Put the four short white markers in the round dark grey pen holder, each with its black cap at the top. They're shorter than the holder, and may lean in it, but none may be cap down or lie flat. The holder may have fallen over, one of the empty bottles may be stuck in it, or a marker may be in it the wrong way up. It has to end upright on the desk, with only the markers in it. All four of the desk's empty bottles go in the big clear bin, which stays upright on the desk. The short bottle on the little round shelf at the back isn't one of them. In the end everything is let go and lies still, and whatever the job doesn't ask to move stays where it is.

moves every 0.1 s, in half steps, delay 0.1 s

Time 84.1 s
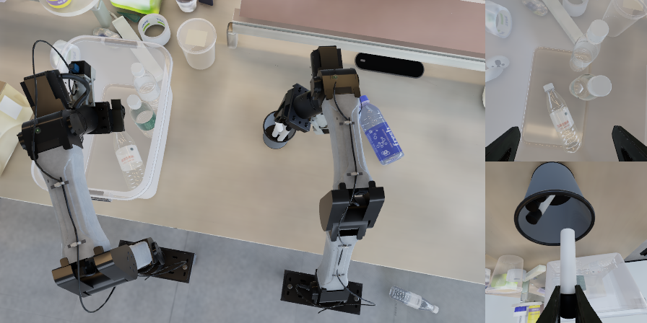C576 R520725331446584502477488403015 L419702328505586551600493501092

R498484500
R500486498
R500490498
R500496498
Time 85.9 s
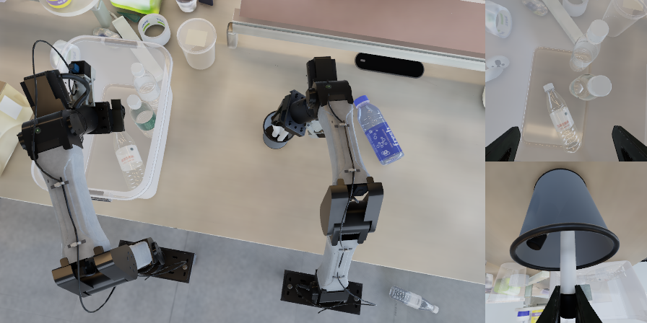C576 R519737333445584506475491404015 L419702328505586551600493501092

R489542491
R489534493
R489532495
R489524495
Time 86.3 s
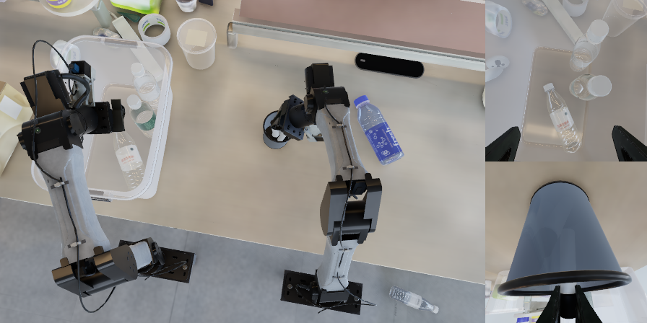C576 R519743333445584506475491404015 L419702328505586551600493501092

R489520495
R489518495
R489518495
R489518495
R489516495
R491516495
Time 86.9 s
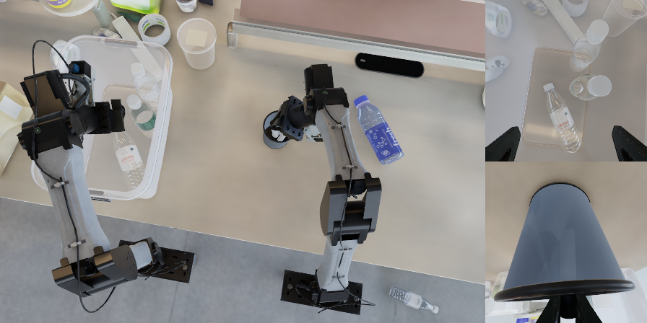C576 R519743333445584506475491403015 L419702328505586551600493501092

R496516497
R498516498
R500516498
R500514498
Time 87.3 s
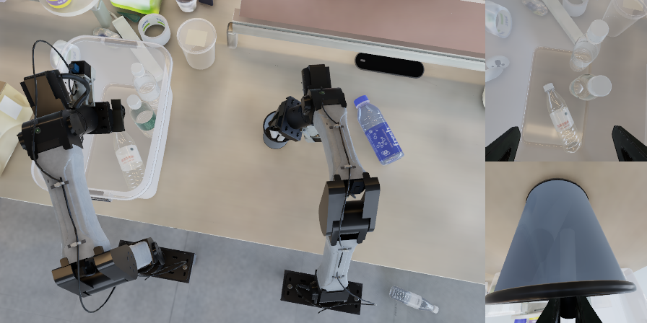C576 R518744332445584505476490403015 L419702328505586551600493501092

R500508500
hold
hold
hold
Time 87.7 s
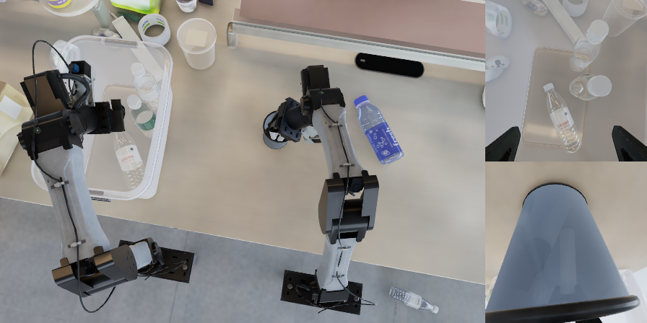C576 R518745332446584504476489403015 L419702328505586551600493501092

hold
R502498502502500500514
R502498502502500500514
R502500500502500500511
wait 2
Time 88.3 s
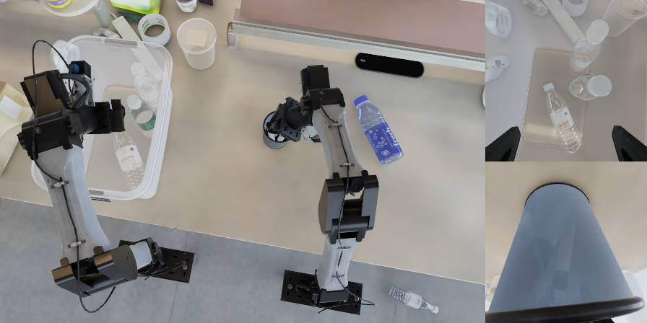C576 R518746333446584505476490403027 L419702328505586551600493501092

R501498496
R506450501504500501500
R511402507510500503500
R524372513518496498500
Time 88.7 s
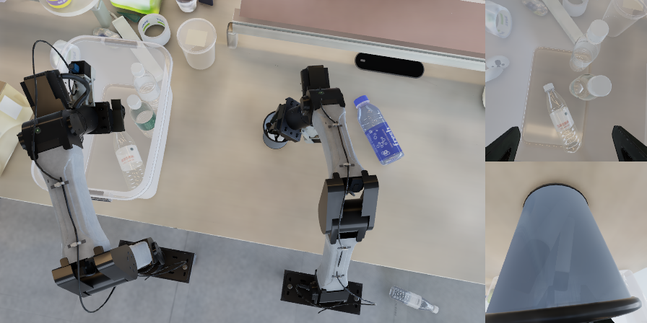C576 R518745331446584503476488404027 L419702328505586551600493501092

R536356526529492494500
R559370521541478489500
R579386518549466486500
R601408517558444478510
